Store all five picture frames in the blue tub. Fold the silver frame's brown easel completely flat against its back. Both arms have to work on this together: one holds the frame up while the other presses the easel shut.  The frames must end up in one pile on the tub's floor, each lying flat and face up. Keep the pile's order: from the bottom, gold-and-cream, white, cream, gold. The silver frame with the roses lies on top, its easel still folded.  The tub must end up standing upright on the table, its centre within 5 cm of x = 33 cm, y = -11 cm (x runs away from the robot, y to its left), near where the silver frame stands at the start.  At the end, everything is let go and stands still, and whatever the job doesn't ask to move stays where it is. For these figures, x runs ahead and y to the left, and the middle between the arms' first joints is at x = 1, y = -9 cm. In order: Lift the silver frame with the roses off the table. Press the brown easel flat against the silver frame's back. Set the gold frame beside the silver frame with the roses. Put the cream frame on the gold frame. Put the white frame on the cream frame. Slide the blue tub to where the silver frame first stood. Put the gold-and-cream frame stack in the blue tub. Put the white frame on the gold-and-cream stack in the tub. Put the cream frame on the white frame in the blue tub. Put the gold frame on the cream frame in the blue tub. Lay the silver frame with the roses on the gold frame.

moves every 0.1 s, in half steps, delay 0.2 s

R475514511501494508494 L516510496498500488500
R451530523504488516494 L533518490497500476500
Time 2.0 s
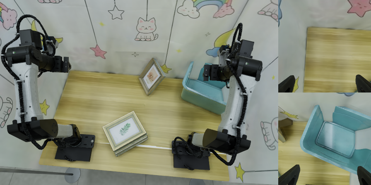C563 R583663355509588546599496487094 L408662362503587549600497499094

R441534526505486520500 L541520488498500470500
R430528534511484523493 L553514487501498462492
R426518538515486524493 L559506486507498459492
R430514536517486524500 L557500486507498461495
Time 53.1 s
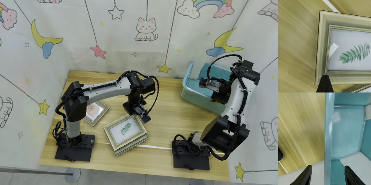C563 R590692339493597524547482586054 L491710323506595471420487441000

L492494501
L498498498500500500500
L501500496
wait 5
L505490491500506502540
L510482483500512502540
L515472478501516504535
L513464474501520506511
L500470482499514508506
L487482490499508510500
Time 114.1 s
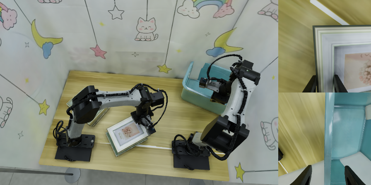C563 R590692339493597524547482586054 L500720315503596472412489453027

L446432515493470507490
L444444520493464507490
L442456522495462505490
L438468518493460507490
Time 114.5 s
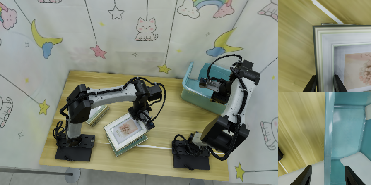C563 R590692339493597524547482586054 L496710319506596473418490444027

L438476516493460507490
L444478520493460505490
L446478521494458501490
L451478523496458499490
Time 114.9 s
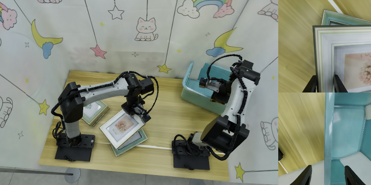C563 R590692339493597524547482586054 L487709324507596474429487431027

L455478524496458497490
L461478525497460496490
L463480527497460494490
L463482525497460494490
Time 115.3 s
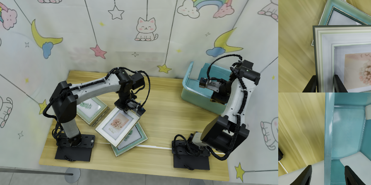C563 R590692339493597524547482586054 L479709329511596475443486419027

L461480523497460494490
L461480523497460494490
L459480522497460494490
L458482520497460494490
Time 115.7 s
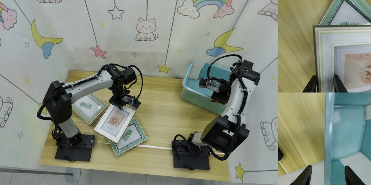C563 R590692339493597524547482586054 L472708334515596478458486410027

L458484520497460494490
L458484518497460494490
L456484518497460494490
L456482516497460494490
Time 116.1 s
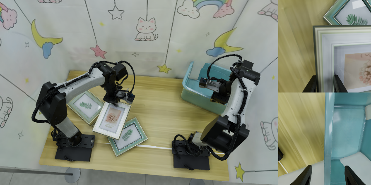C563 R590692339493597524547482586054 L465708338518596481473486405027

L454482516499460492490
L455484514499460492490
L453484514499460492490
L455484514499462492490
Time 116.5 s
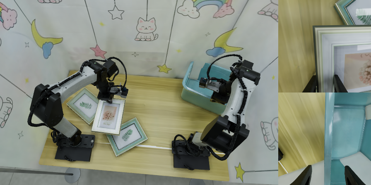C563 R590692339493597524547482586054 L456708342521596485493486401027

L453486512499462494490
L453486510499462494490
L451486509499462494490
L449486511499462494490
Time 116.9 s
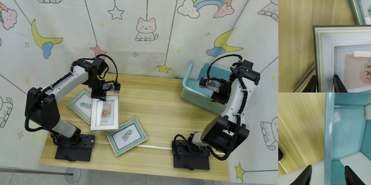C563 R590692339493597524547482586054 L447708344524597489510486401027

L447486509499462494490
L446486507501462494490
L446488505501462494490
L446488503501462494490
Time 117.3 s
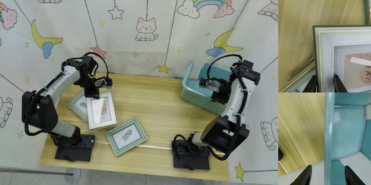C563 R590692339493597524547482586054 L439708347525597493526486404027

L444488506501462494490
L444488506501462494490
L444488506501464494490
L446488505501464494490
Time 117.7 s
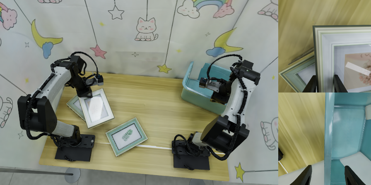C563 R590692339493597524547482586054 L428708348526597499545487412027

L446490505501464494490
L448490503501466494490
L450492505501466494490
L450496505501468494490
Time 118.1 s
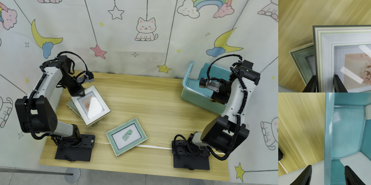C563 R590692339493597524547482586054 L417708350526597504561487422027

L456504506501470494490
L461512507503472494490
L473528508501478494490
L483536506501482494490
